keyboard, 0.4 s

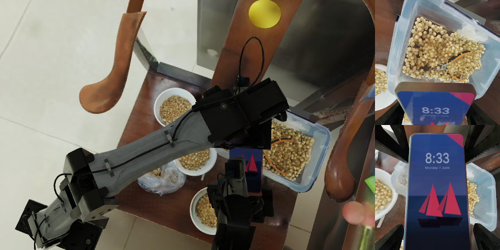R 130 737 56, 31 62 72, 93 -36 -9, 88. L 131 718 152, 32 95 4, 95 -31 -9, 77. Camera 871, 0 97 24, 100 0 0

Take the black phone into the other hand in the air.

R> x27 L> x10
